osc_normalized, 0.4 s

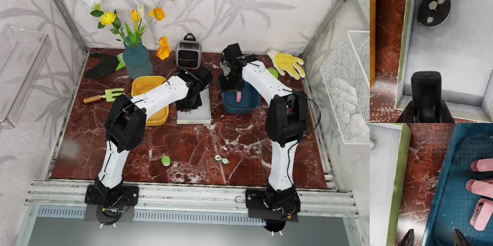R 454 -136 90, 28 11 -95, 24 -97 -5, 42. L 358 31 84, 25 4 -97, 25 -97 2, 24. Camera -130 27 891, 45 1 -89, 3 -100 1

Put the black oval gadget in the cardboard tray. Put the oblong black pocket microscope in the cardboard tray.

[0.005, -0.251, -0.067, -0.043, 0.070, -0.302, 0.10, -0.014, 0.005, -0.273, 0.010, 0.034, -0.035, 1.00]
